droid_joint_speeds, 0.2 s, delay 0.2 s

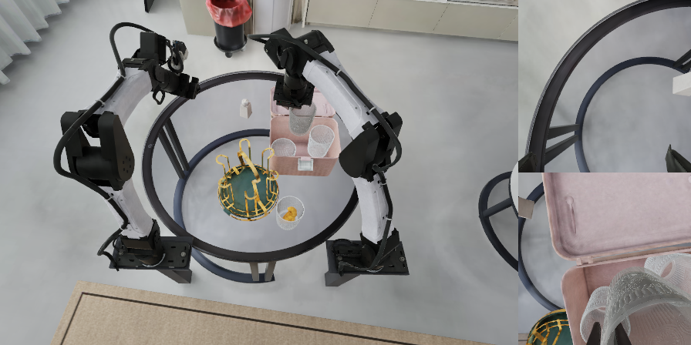R joints 35 126 138 -90 12 44, 388 -77 210, 28 -4 -96, -16 -99 -1, 8. L joints -3 104 89 -36 9 11, 487 257 184, 61 -19 -77, -29 -96 0, 91. Camera -182 8 833, 49 0 -87, 2 -100 1

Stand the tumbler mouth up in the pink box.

[-0.01, -0.05, -0.27, 0.20, -0.03, -0.02, 1.00, 0.00, 0.00, 0.00, 0.00, 0.00, 0.00, 0.00]
